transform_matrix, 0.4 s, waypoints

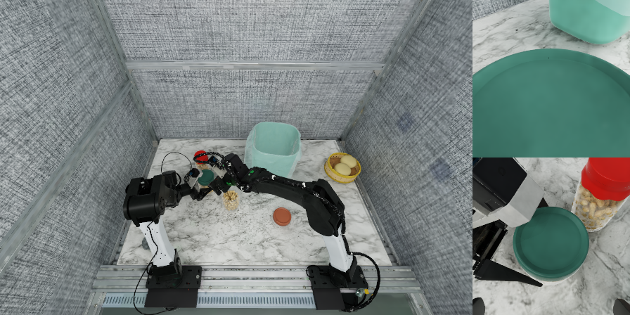R 359 162 149, 41 63 -66, 84 -54 0, 92. L 395 225 57, 53 -78 -34, -82 -57 2, 84. Camera -121 71 876, 64 0 -77, 0 -100 0
right matrix: 0.359 0.839 0.410 0.359 0.549 -0.545 0.634 0.162 0.754 -0.002 -0.656 0.149; gripper: 0.092
left matrix: 0.207 -0.823 0.529 0.395 -0.264 -0.568 -0.780 0.225 0.942 0.022 -0.335 0.057; gripper: 0.084

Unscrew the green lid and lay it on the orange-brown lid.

right matrix: 0.350 0.839 0.418 0.362 0.534 -0.545 0.647 0.168 0.770 -0.003 -0.638 0.147; gripper: 0.094
left matrix: 0.188 -0.830 0.525 0.391 -0.260 -0.558 -0.788 0.227 0.947 0.012 -0.320 0.054; gripper: 0.060
